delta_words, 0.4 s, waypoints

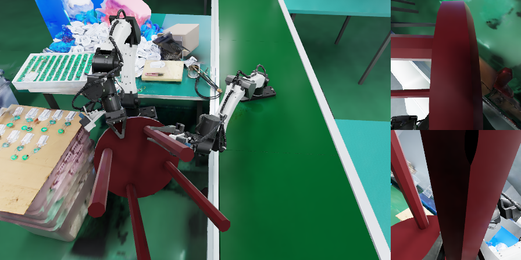R -124 613 519, -95 -31 1, 23 -67 70, 31. L -250 688 580, 22 81 -55, -33 59 74, 36. Camera 867, 1 75 66, 100 -2 0

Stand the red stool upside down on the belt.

R left 2 up 2 away 4 tipaway 0 close 31 L down 2 away 2 tipaway 1 open 44
